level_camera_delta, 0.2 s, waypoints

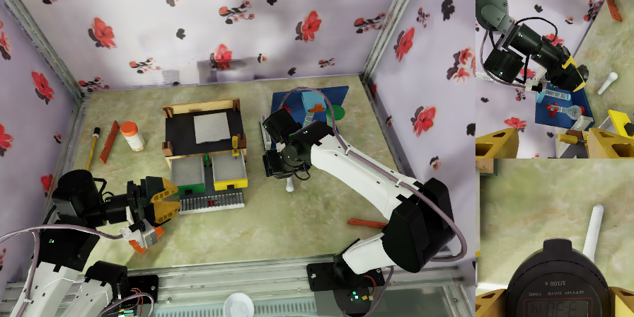R 113 707 403, -7 95 31, 98 1 19, 58. L -149 571 251, 95 15 27, -4 93 -37, 43. Camera 841, -2 85 52, 100 2 0

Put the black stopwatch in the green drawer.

R422487496499479497459 L500500500500500500501
